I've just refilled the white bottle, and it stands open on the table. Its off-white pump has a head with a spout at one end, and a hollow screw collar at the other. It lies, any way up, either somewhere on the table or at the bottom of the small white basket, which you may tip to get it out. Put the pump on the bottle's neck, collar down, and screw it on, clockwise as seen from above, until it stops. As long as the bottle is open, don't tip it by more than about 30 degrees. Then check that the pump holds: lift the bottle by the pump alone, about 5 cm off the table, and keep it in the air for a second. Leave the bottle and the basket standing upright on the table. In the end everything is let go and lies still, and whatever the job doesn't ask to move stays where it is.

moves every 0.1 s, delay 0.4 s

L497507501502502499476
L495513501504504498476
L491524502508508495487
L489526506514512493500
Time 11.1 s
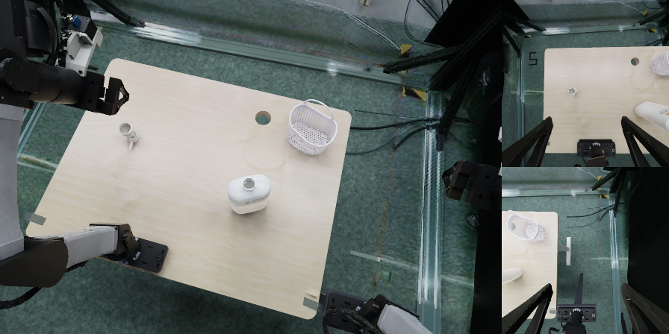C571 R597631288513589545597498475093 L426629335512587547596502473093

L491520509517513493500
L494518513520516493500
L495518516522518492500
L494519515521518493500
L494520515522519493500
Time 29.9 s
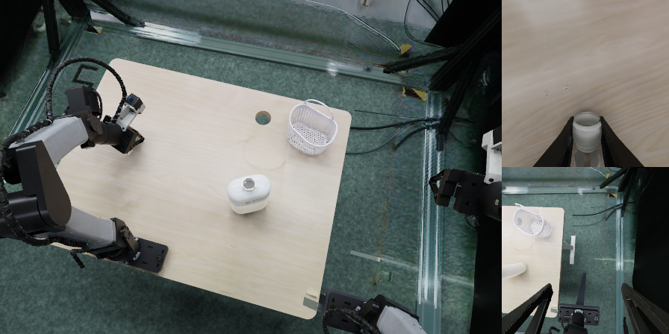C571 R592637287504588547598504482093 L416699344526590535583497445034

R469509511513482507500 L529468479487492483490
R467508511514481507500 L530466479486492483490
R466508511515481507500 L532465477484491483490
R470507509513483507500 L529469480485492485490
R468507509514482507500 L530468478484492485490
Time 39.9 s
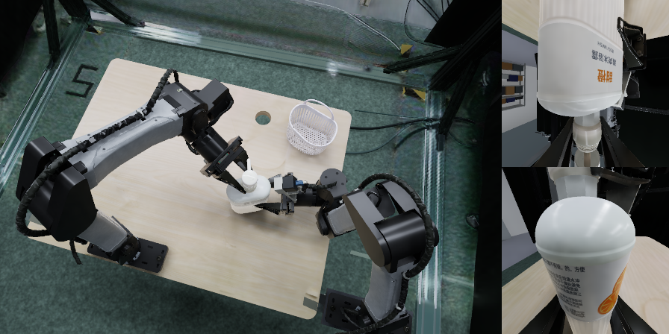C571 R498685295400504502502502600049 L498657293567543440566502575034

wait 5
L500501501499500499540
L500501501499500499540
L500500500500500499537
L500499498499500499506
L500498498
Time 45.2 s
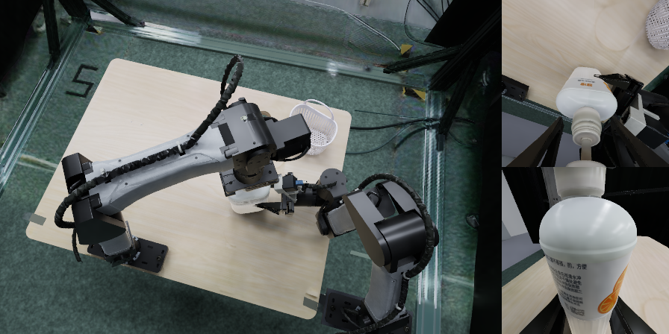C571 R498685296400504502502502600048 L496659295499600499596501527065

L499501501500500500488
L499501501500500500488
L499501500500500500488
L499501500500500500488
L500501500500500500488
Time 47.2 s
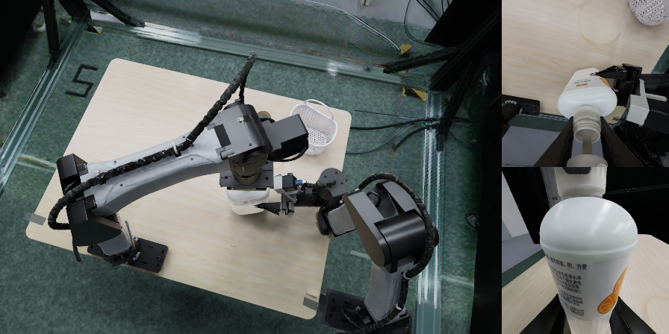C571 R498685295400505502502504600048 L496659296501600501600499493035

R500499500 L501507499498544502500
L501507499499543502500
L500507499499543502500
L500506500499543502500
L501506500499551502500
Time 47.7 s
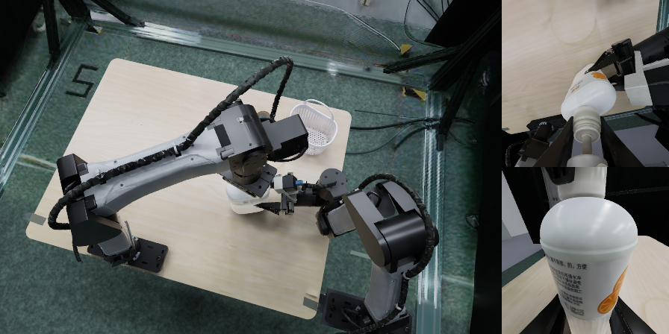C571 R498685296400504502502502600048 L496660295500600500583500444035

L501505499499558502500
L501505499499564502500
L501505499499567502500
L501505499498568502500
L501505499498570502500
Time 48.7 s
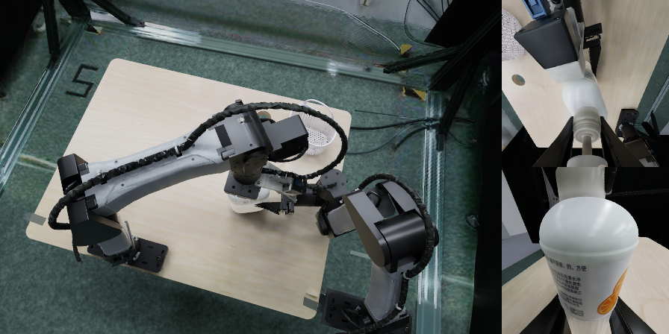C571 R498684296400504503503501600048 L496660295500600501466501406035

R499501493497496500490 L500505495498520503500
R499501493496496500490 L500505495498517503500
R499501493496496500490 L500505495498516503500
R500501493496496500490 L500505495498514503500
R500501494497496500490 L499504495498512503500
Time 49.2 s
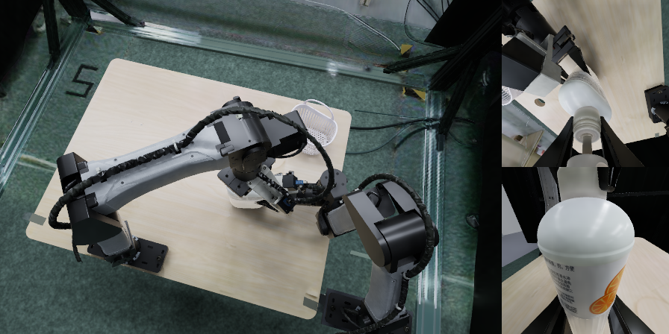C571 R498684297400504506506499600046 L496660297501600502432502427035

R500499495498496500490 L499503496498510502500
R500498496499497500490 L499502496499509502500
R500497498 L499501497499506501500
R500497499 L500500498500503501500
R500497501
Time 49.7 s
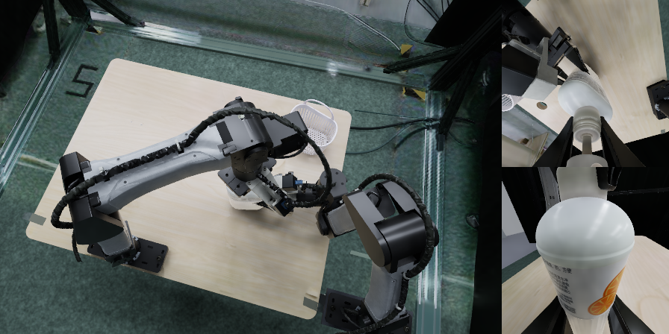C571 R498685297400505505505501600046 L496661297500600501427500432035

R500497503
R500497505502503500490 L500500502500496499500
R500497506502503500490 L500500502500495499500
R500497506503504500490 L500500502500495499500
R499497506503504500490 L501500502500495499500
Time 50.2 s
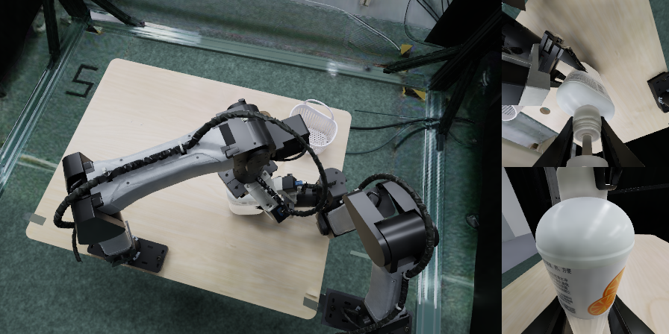C571 R498685294400505500500504600046 L496661296498600500420498440035

R499497506503504501490 L501500502500496499500
R500498507503504501490 L501500502500496499500
R500498507503504501490 L501500502500496499500
R500498506503504501540 L501500501500496499500
R500498506503504501540 L501500501500496499500
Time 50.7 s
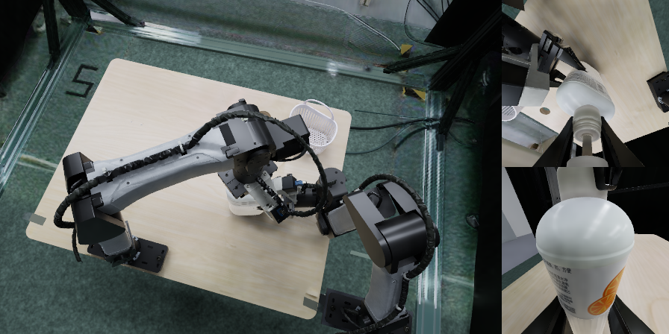C571 R498685294400505499499505600046 L496661296498600500420498440035

R500498505502503500540 L501500501500496499500
R500510503497502498510 L501500501500496499500
R501518500493501496505 L501500501500496499500
R501518499493501496500 L501500501500497499500
R501517499493500497500
R500515498494500497500
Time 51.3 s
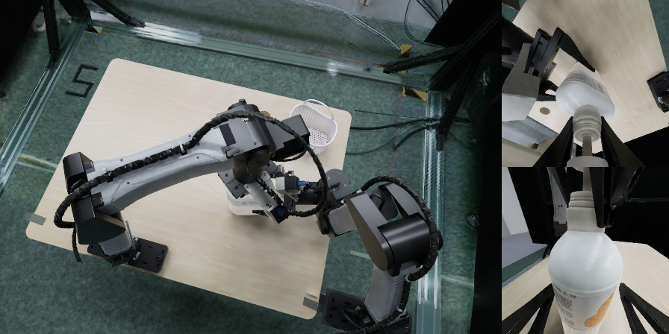C571 R498680295400501501501496600089 L496661296498600500420498440035

R503512498495500498500
R505508498497501499500
R519503498498505499500
R532500497499508500500
R544496498500512500500
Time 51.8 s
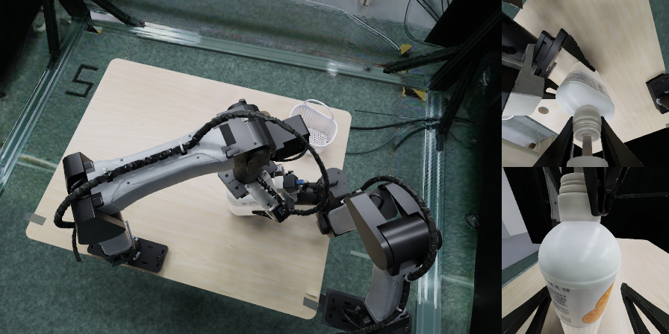C571 R498683296400503502502500600092 L496661295498600499421498438035

R546487500504512501500
R531482499507508501500
R525481498508505501500 L500492500501500497500
R524484496507504501500 L501485500502500494500
R518488494505502501500 L501477500503500493500
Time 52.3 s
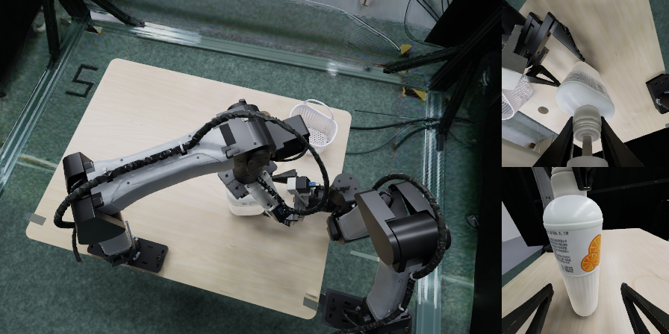C571 R508687296401507513513509599092 L496661295498600499421498438035

R511489495505501501500 L501470500503500491500
R502490495505498501500 L501466501504500490500
R500489495505498501500 L502462501504500489500
R499490495505497501500 L501461500504501490500
R499490495505497501500 L499462499504501490500
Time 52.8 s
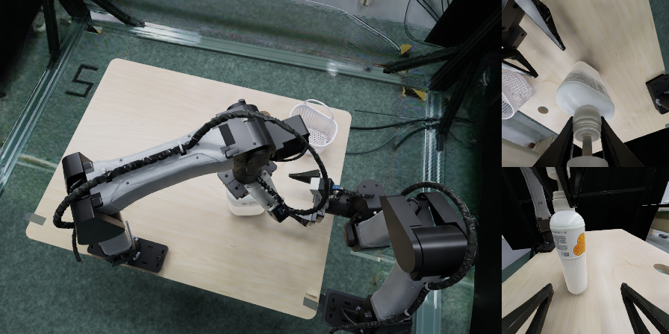C571 R519684297403506524525506597092 L496661295498600499422498438035

R500491495504498501500 L498464499504501491500
R500494497 L497465498503501492500
R500497498 L497466499503501492500
L497468499503501492500
L497470499503501493500
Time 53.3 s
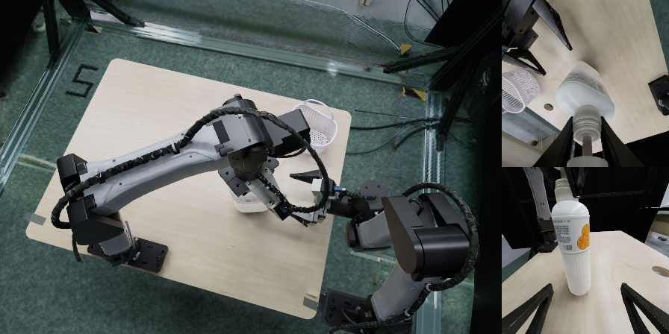C571 R519683296403505523524503597092 L497657296502600501422503438035

L497472498503501493500
L498473499503501493500
L498476499503501493500
L497477499503501493500
L498477499503501493500
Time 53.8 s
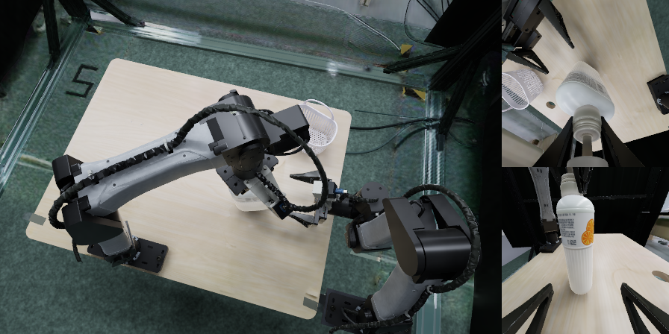C571 R519681295403504522522501597092 L497653296504600502422504438035

L498477500503501493500
L498478500503501493500
L499484500502501495500
L499493499
hold
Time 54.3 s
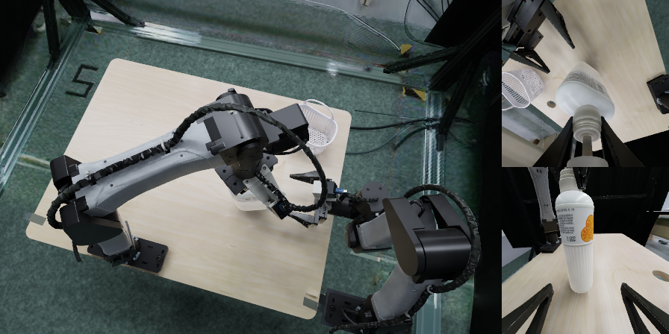C571 R519681295403504522522502597092 L497652296505600502422506438035

L502504501
L502504501
L502504501
L502504501
L502504501
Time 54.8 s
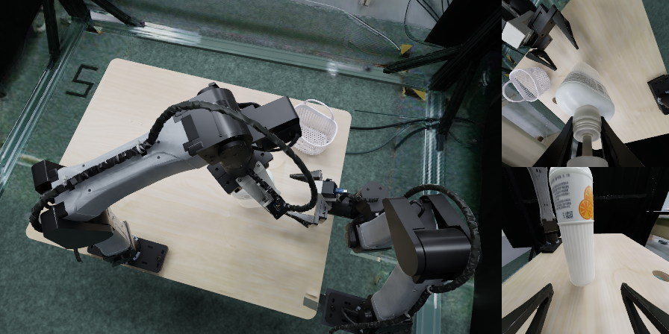C571 R519681295403504522522502597092 L496646295511599505422511438035

L502504501
L502504500
L502504500
L502503500
L501502501
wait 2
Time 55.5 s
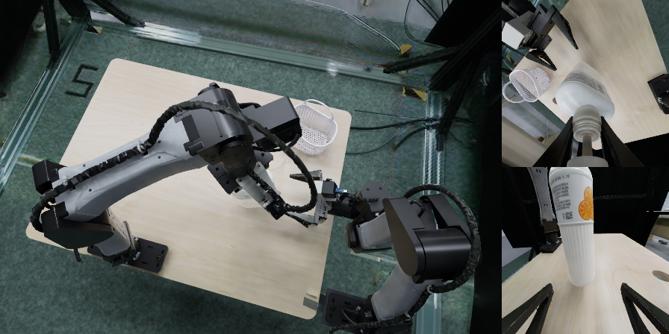C571 R519681295403504522522502597092 L496646295510599505422511439035

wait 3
L500505499499500501500
L500509499499500502500
L499516499499500503500
L500520500498500504500
L500522500498499504500
L501519501499499503500
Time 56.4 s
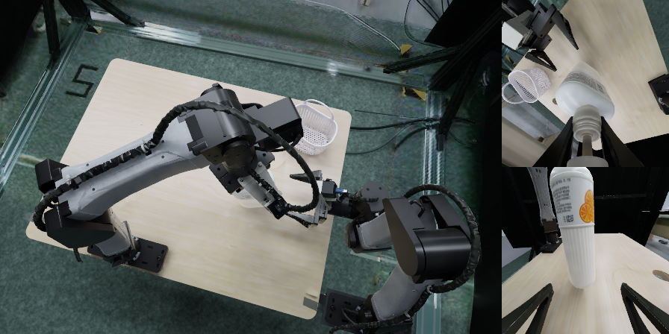C571 R519682295403504522522502597092 L496647296510599504422510438035

L502516500499500502500
L501513500499500503500
L501511501499500503500
L500510500499500503500
L498510500499499504500
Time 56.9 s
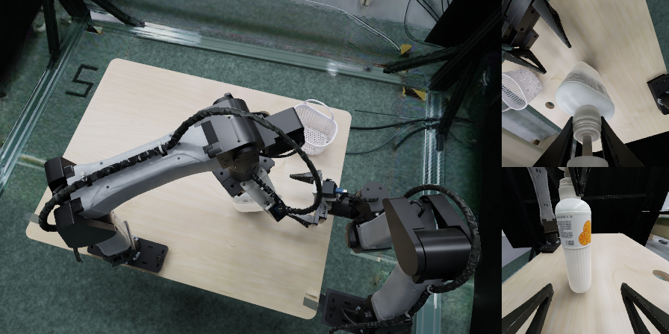C571 R519682295403504522522502597092 L496655295504600502421504438035

L498509499498499504500
L497509499498499504500
L497507499499500504500
L497504499499500503500
L497502499
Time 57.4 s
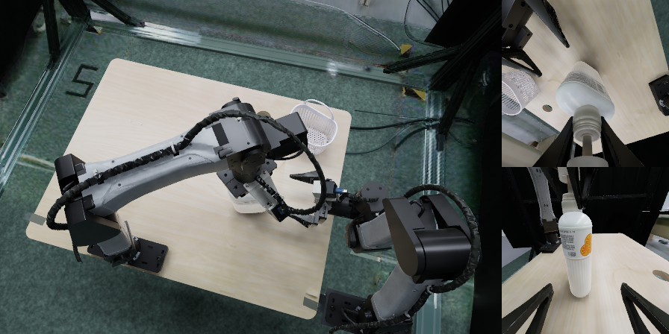C571 R519682295403504522522502597092 L497659296501600501421502438035

L496501499
L497500499
L497500499
L497500499
L497500499
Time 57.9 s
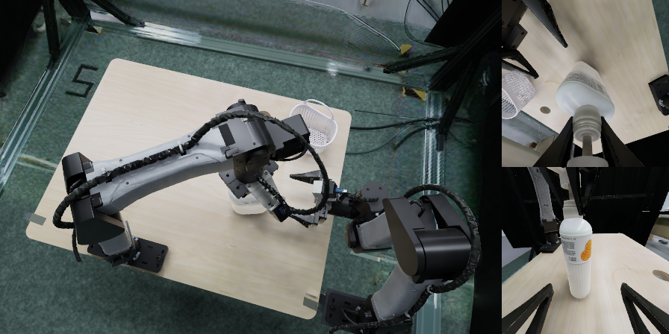C571 R519682295403504522522502597092 L497661296499600500421500438035

L498500499
L498500499
L498500500
L497500500
L498500500
L498500499
L498500499
L498500499
L498500500
L498500500500500501540
L498500500500500501540
L500491500500500499535
L503482501501500497511
L505468502503500492506
L505458502505500488500
L503453501506500484500
L502447500507500481500
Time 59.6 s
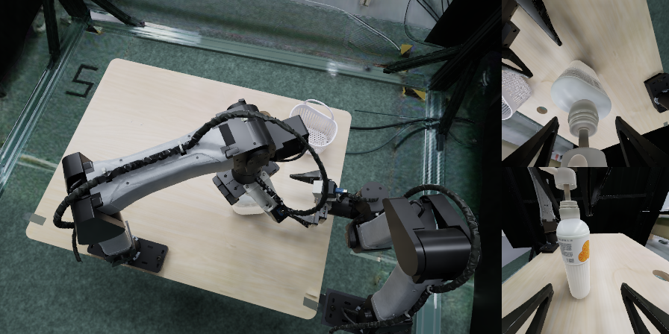C571 R519682295403504522522502597092 L495660295497600499421497438080

L499450500507500482500
L500456500507500483500
L500473499504500489500
L501485500503500493500
L503490501502500495500
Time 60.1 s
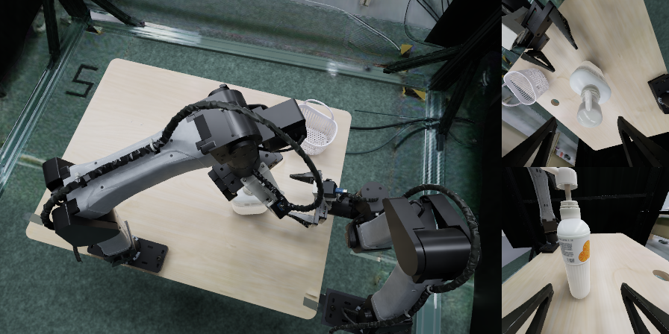C571 R519682295403504522522502597092 L497647296510599505422511438083

L503490501502500495500
L503490502502500495500
L503491502502500495500
L503492501502500495500
L503493501502500496500
L503494501501500496500
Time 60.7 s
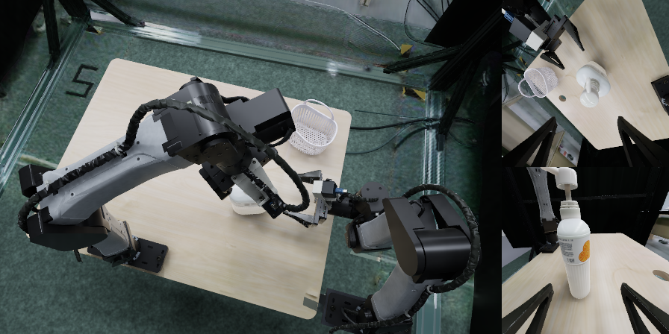C571 R519682295403504522522502597092 L496640295518598508423519439083

L503496502501500497500
L504499502
L503500500
L502500500
hold
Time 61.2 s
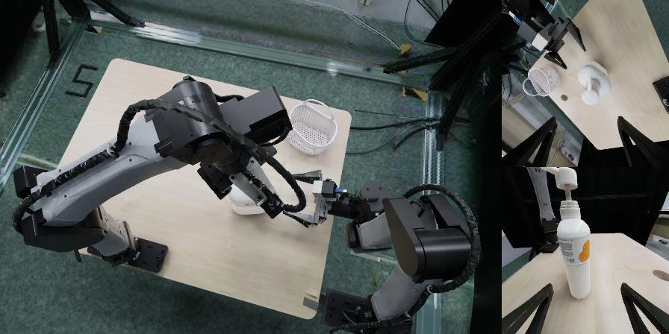C571 R519682295403504522522502597092 L496638295520598509424521439083

hold
hold
hold
hold
hold
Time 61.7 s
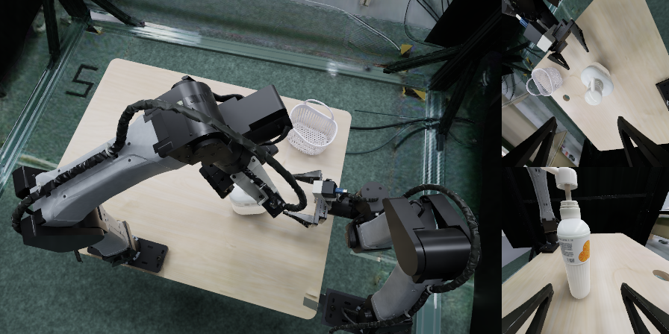C571 R519682295403504522522502597092 L497638296522597509424523439083

hold
hold
hold
hold
hold
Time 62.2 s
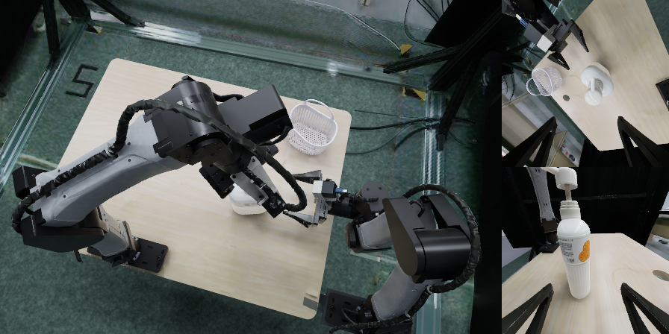C571 R519682295403504522522502597092 L497638296522597509424523439083

hold
hold
hold
hold
hold
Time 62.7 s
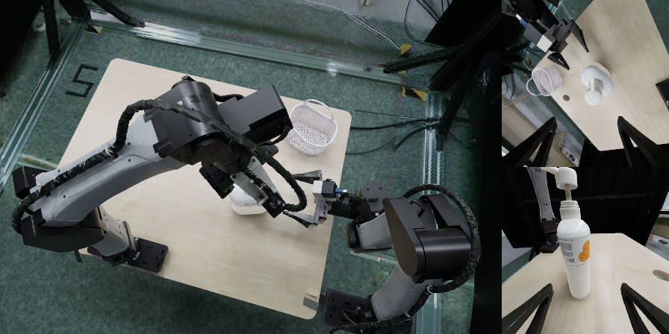C571 R519682295403504522522502597092 L497638296522597509424523439083

done
